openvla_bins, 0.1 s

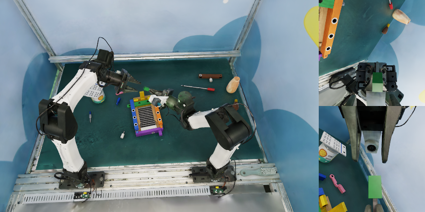R -33 -72 913, -82 -50 28, 40 -85 -35, 4. L -106 -92 893, 84 25 48, 43 -84 -32, 34. Camera 946, 0 -54 -84

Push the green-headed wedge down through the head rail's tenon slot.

128 128 128 128 128 128 0 128 128 128 128 129 128 97
